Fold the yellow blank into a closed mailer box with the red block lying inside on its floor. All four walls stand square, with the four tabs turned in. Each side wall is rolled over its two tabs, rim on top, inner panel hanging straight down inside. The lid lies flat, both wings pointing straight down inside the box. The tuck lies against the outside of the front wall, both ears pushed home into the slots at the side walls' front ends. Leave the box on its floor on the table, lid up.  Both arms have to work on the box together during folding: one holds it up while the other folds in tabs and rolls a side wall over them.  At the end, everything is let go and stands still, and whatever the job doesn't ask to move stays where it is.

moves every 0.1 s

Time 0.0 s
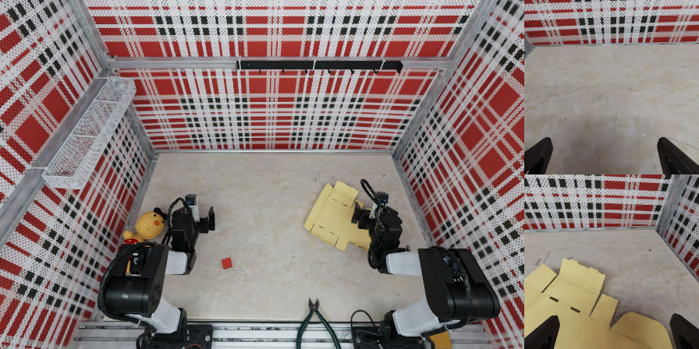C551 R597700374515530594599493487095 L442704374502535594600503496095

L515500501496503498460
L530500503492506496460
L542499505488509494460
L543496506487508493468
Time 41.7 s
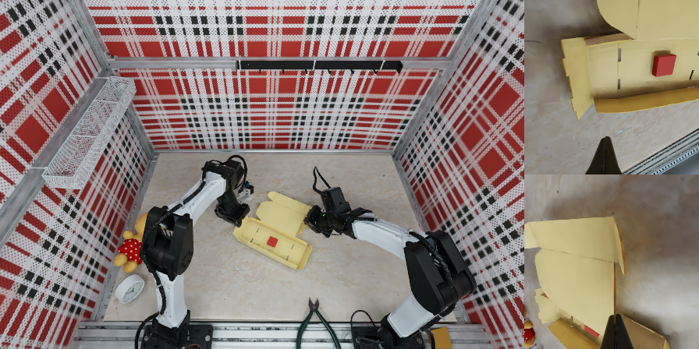C551 R539712362458582539574556463001 L480703355523596486584473452000

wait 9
L498510492
L496519483500499500500
L493526474500498500500
L493522474502497500500
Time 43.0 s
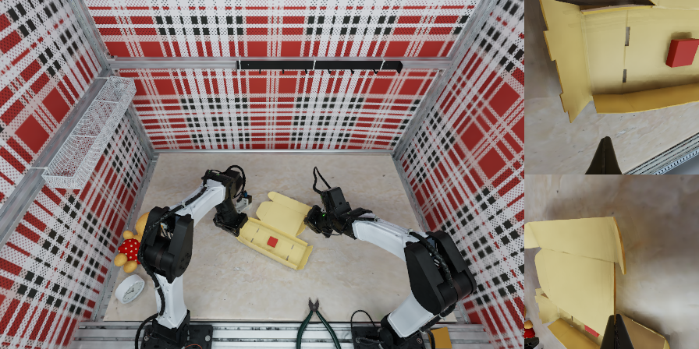C551 R539712362457582539574556463001 L478711348521596481585472455000

L498508488506497499500
L501500499507498498500
L503511504506499498500
L503527501504499499500
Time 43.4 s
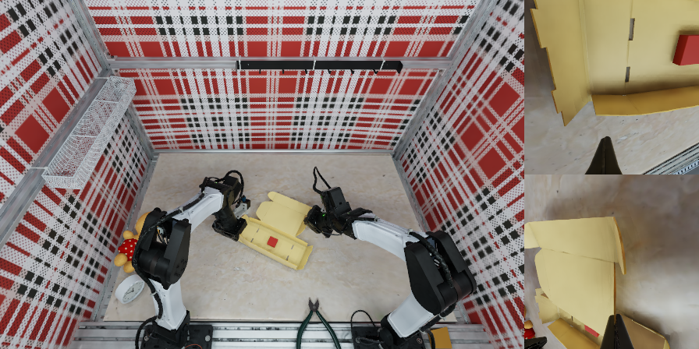C551 R539712362457582539574556463001 L478715347523596485585473455000

L502530498
L509522509
L515513520
L521507526
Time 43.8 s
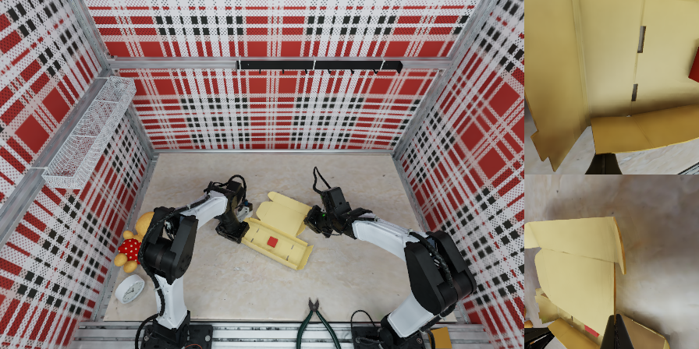C551 R539712361458582539574556463001 L480721349523596486585473455000

L524502529
L524500524
L523501517
L519502505497499501500
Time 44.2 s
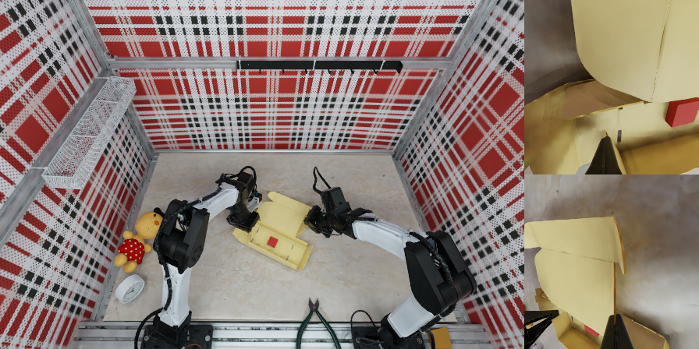C551 R539712361458582539574556463001 L489721359524596490585474454000

L516503497496499502500
L508503493496499502500
L503503494497499502500
L489500500
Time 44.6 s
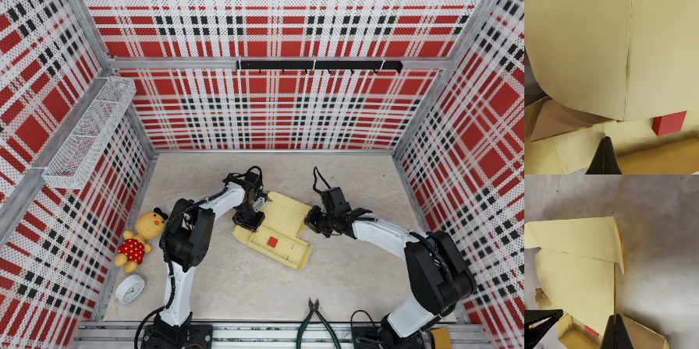C551 R539712361458582539574556463001 L493721358524596488585474454000

L479498505
L480481514
L484465521
L497471529
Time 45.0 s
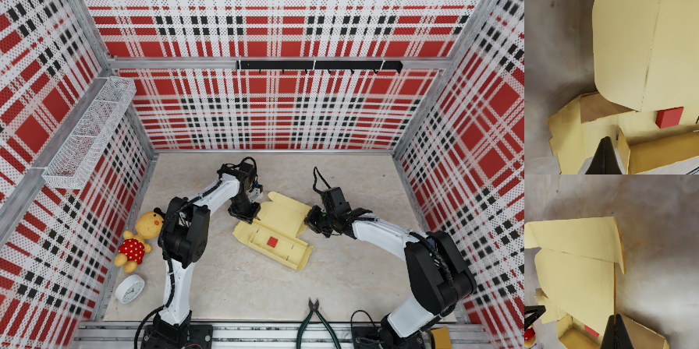C551 R539712361458582539574556463001 L490713366525596491586474455000

L503487529497502502500
L505506527493502503500
L503514526492502504500
L498510513493501503500
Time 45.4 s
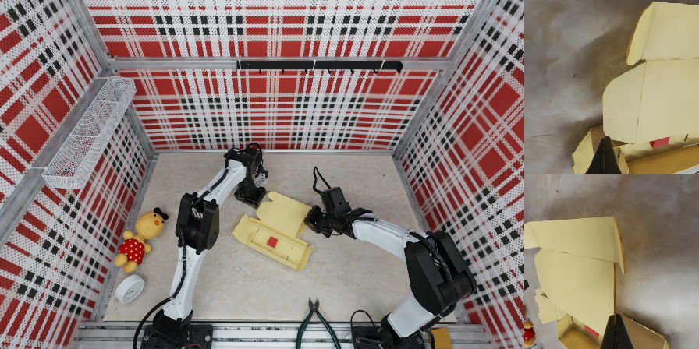C551 R539712361458582539574556463001 L495712380525596492585474454000

L494504500494501502500
L491515489494501502500
L494529492497501502500
L495534494
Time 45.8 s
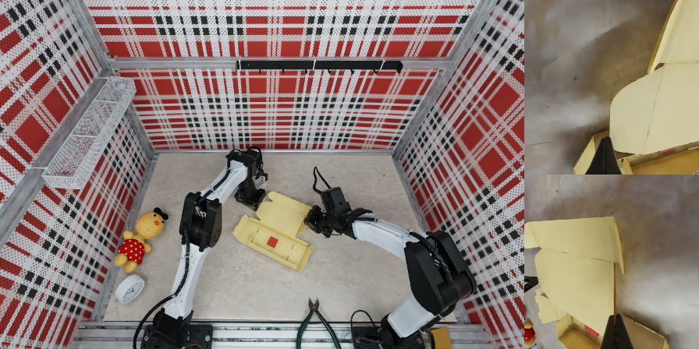C551 R539712361458582539574556463001 L493718378523596486586473456000

L497523486
L501508480503501499500
L500498472504501499500
L500485474507500497500
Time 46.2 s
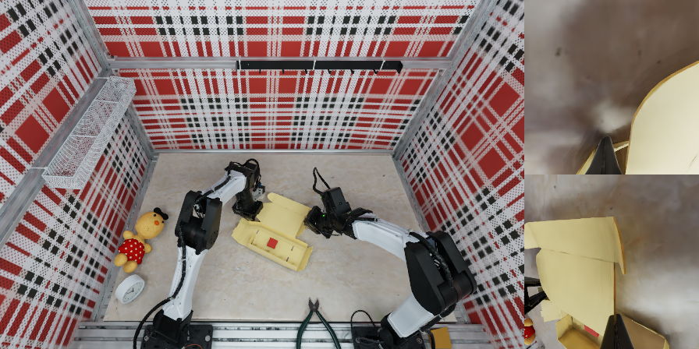C551 R539712361457582538574556463001 L491725370521596483586473457000

R500499503 L502484471505501498500
R500499503 L503489473505500498500
R500499503 L506492481504499498500
R500499503 L509493485504499499500
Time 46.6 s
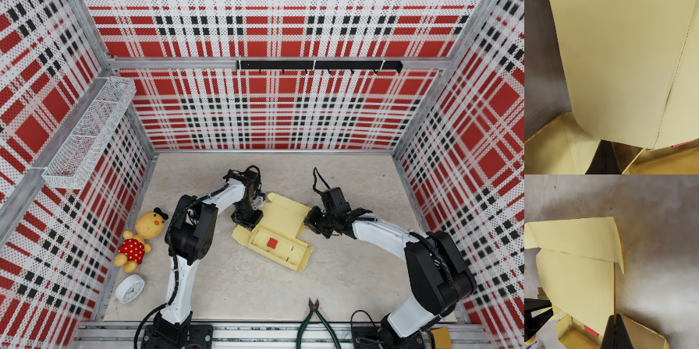C551 R539712361457582538574556463001 L491724360521596484585473455000

R500499503 L509492494504499498500
R501499503 L505492497503499499500
R500499503 L492490505503499499500
R500499503 L482487510
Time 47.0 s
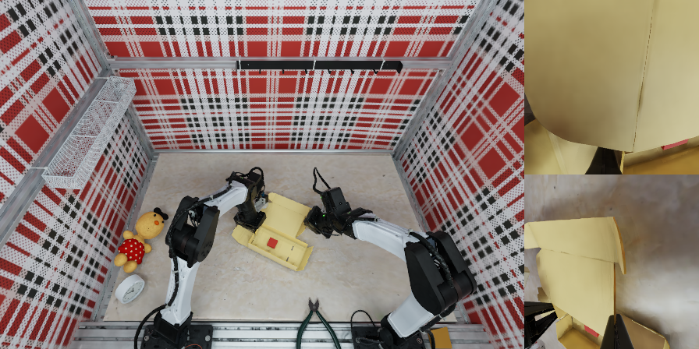C551 R539712361457582538574556463001 L493724359522596485585474455000

R500499503 L479470511
R500499503 L479453511
L479456507502501498522
L477467501501502498522
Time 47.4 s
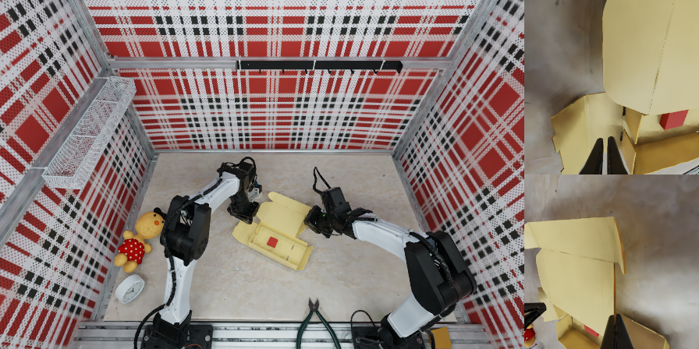C551 R539712361458582539574556463001 L487715365524596488586473456014

L475481495498502498516
L478489495498502498500
L483490496499503498500
L488490496499503497500
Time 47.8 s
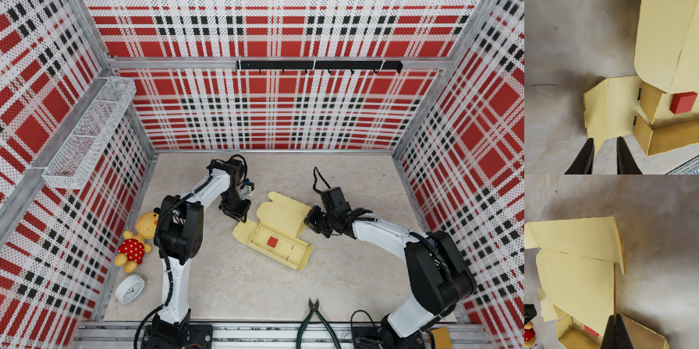C551 R540712361458582539574556463001 L481714365525596485586471457022

L489491496500503497500
L489490497500502497500
L489491497
L489491497
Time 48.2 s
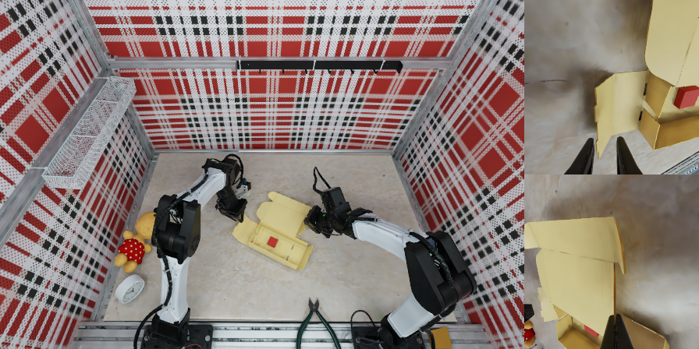C551 R540712361458582539574556463001 L478713366526595485585470457022

L493491496
L495491495
L497491495
L497491495
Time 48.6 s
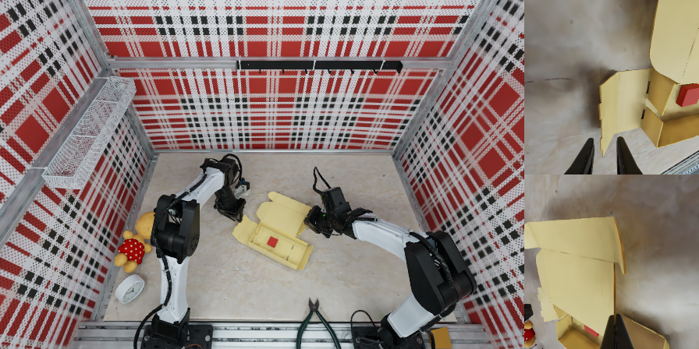C551 R540712361458582539574556463001 L477713366527595484585469456022

L497491495
L497491495
L497492496
L498495497
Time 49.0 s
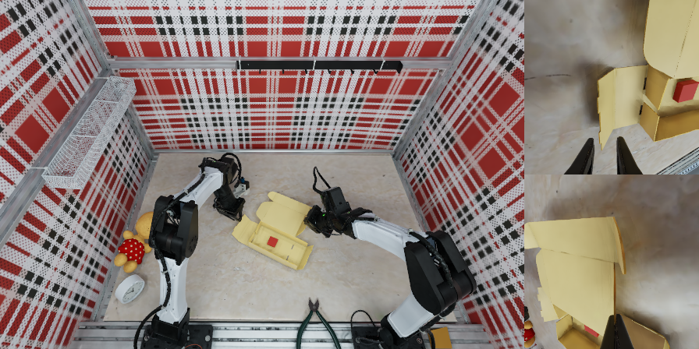C551 R539712362458582539574556463001 L477711365527595485584469455022

L499499497
L499502497
L500502498
hold
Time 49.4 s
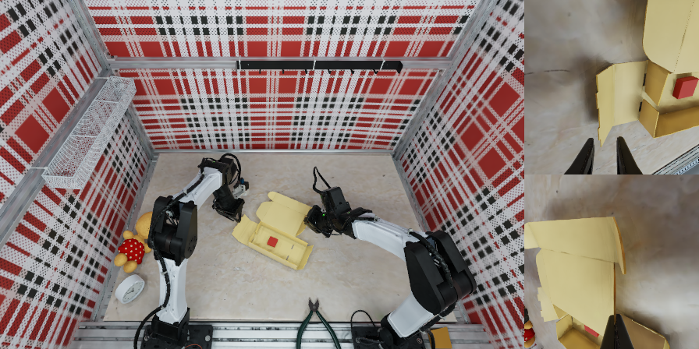C551 R539712362458582539574556463001 L477711364527595484584469455022

hold
hold
L499503503497500495510
L499507505495500489510
L498511507493500485506
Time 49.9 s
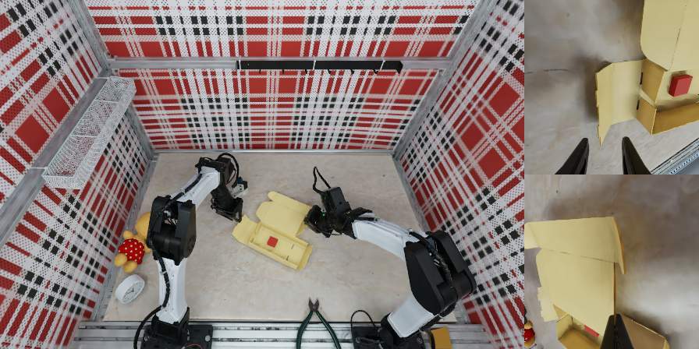C551 R539712362458582539574556463001 L476710365533593483582463457032

L499516509491500483500
L502520508490501482500
L503519506489502481500
L505513503492502486500
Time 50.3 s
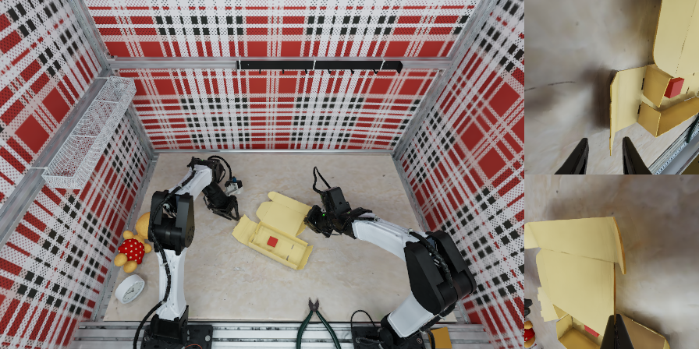C551 R539712362458582539574556463001 L474715368547585476576447461032

L505508501495502491500
L506505498497502495500
L506504499497501497500
L508511498497501498500
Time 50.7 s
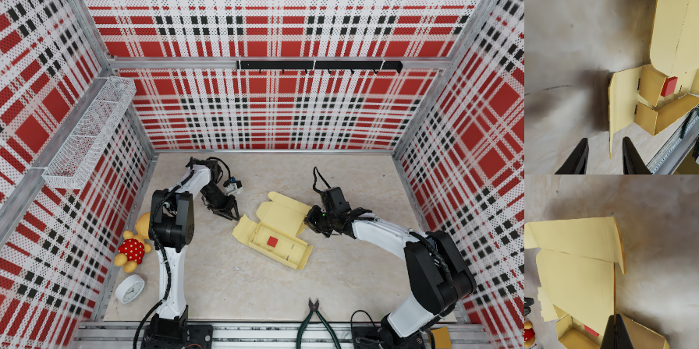C551 R539712362458582539574556463001 L475715368551582474572443462032

L511517496497501499500
L511519496
L511521495
L511520495
